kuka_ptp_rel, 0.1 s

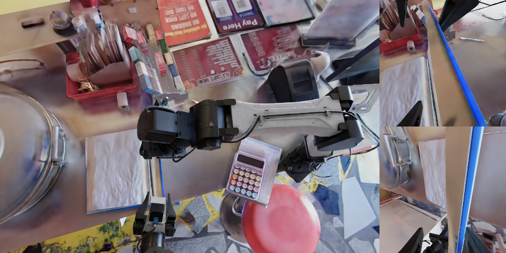R joints 54 115 112 -51 -4 85, 301 26 358, 29 51 -81, -41 -70 -59, 55. L joints -71 71 34 6 -29 -5, 196 89 311, 71 -55 -44, -67 -72 -17, 53. Camera 154 4 910, 24 -18 -95, -62 -79 -1

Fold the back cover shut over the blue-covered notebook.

R: GRIP(54.9)
L: PTP_REL {A1 0.05, A2 0.00, A3 0.00, A4 0.02, A5 0.04, A6 0.03}
L: GRIP(51.7)
